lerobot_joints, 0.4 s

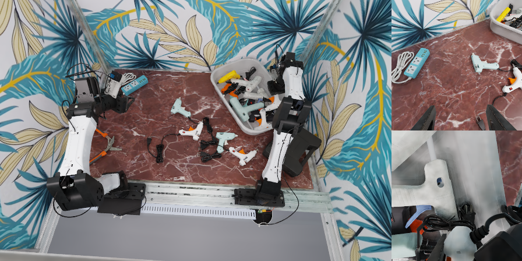R joints -11 137 131 -69 2 -23, 517 -407 104, 23 -8 -97, 19 -97 13, 28. L joints 11 64 62 -40 29 23, 327 282 274, 73 -35 -59, -44 -90 0, 57. Camera -188 -31 951, 48 2 -88, 5 -100 0
{"right_j1.pos": -10.5, "right_j2.pos": 137.0, "right_j3.pos": 131.5, "right_j4.pos": -69.1, "right_j5.pos": 2.3, "right_j6.pos": -22.9, "right_grip.pos": 30, "left_j1.pos": 11.1, "left_j2.pos": 63.5, "left_j3.pos": 62.3, "left_j4.pos": -40.0, "left_j5.pos": 29.3, "left_j6.pos": 23.0, "left_grip.pos": 62}

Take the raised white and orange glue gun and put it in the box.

{"right_j1.pos": -10.5, "right_j2.pos": 137.1, "right_j3.pos": 131.1, "right_j4.pos": -69.1, "right_j5.pos": 2.1, "right_j6.pos": -22.4, "right_grip.pos": 0, "left_j1.pos": 11.1, "left_j2.pos": 63.5, "left_j3.pos": 62.3, "left_j4.pos": -40.0, "left_j5.pos": 29.3, "left_j6.pos": 23.0, "left_grip.pos": 63}
